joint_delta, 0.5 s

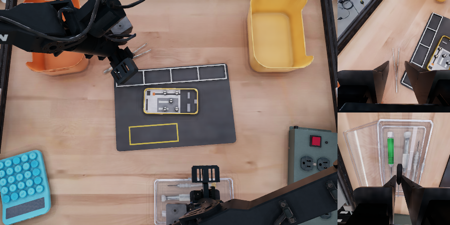R joints 27 129 106 -67 0 26, -197 -76 49, 1 0 -100, 100 2 1, 11. L joints 25 98 57 -19 -3 -5, 174 102 60, 25 -42 -87, -86 -51 0, 35. Camera -110 -5 699, 19 1 -98, 0 -100 -1

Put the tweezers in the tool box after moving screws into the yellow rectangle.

R498513463552496498489 L498565466599492497488
